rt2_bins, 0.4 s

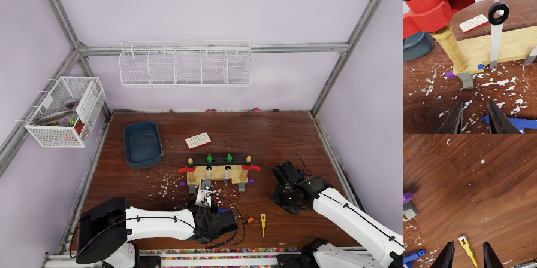R 196 -233 91, 28 -2 -96, -56 -81 -15, 32. L 207 67 111, 84 8 -53, -3 -98 -19, 32. Camera -121 63 886, 63 -1 -78, -1 -100 0

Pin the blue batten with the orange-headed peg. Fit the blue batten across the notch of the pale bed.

0 116 162 119 150 182 81 165 94 98 106 106 131 116 163
